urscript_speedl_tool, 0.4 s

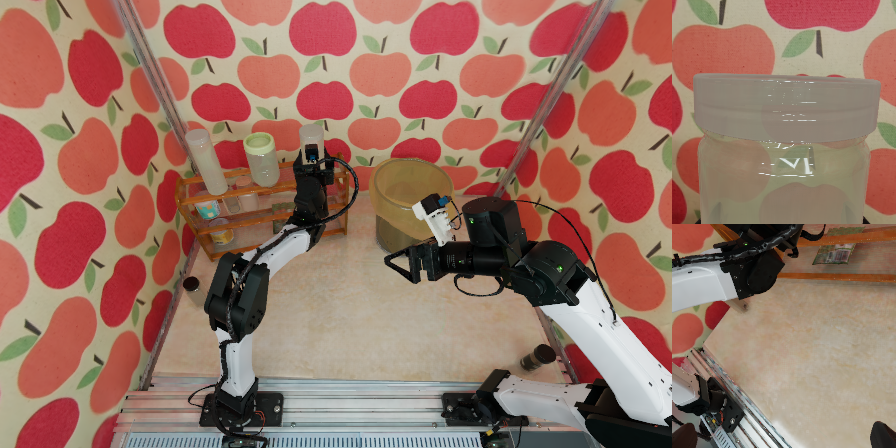R 138 497 343, -70 57 43, 70 43 57, 95. L -64 499 688, -10 -27 96, 100 -1 10, 63. Camera 883, 0 76 65, 100 0 0

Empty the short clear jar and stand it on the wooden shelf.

speedl(in_tool([0.000, 0.000, 0.000, 0.00, 0.00, 0.00]), a=5) # right
rq_move(1) # right
speedl(in_tool([-0.003, 0.001, -0.001, 0.00, 0.00, 0.00]), a=5) # left
rq_move(132) # left
